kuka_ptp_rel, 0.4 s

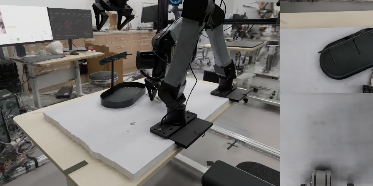R joints 65 117 81 -53 8 -99, 182 105 16, 14 -3 -99, 27 96 1, 43. L joints 12 76 99 -83 6 12, 274 271 318, 52 0 -86, -2 -100 -1, 92. Camera -306 743 327, 64 -69 -34, -74 -68 0

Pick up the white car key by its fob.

R: PTP_REL {A1 -0.06, A2 0.26, A3 0.42, A4 -0.46, A5 -0.14, A6 -0.06}
R: GRIP(42.8)
